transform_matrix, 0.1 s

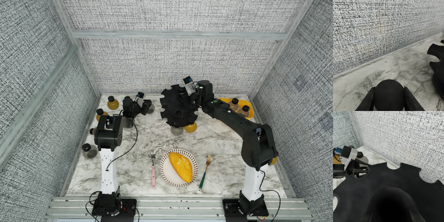R 518 -17 252, 69 61 -39, 66 -75 -1, 38. L 591 188 99, 79 -57 -22, -58 -82 3, 40. Camera -126 66 888, 63 0 -77, 0 -100 0
right matrix: 0.299 0.656 0.692 0.518 0.244 -0.754 0.610 -0.017 0.923 -0.014 -0.386 0.252; gripper: 0.038
left matrix: 0.193 -0.576 0.795 0.591 -0.106 -0.817 -0.566 0.188 0.975 0.025 -0.219 0.099; gripper: 0.040

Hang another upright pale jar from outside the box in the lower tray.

right matrix: 0.299 0.657 0.691 0.518 0.244 -0.753 0.611 -0.017 0.922 -0.014 -0.386 0.252; gripper: 0.032
left matrix: 0.152 -0.642 0.751 0.552 -0.105 -0.766 -0.634 0.178 0.983 0.017 -0.184 0.119; gripper: 0.034
